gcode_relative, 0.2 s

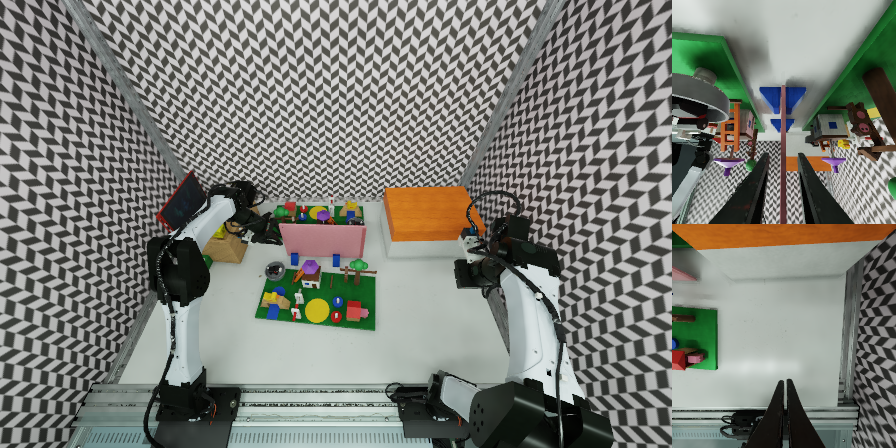R 256 -381 203, 34 0 -94, -1 -100 0, 2. L 454 144 111, -1 -60 -80, 100 -4 1, 28. Camera -47 -54 795, 64 1 -77, 0 -100 -1

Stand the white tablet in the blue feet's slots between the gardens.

T1 G91 G1 X0.0 Y0.0 Z0.0 A0.0 B0.0 C0.0 S1.9
T2 G91 G1 X-0.8 Y9.4 Z7.0 A0.1 B0.3 C-0.1 S28.5
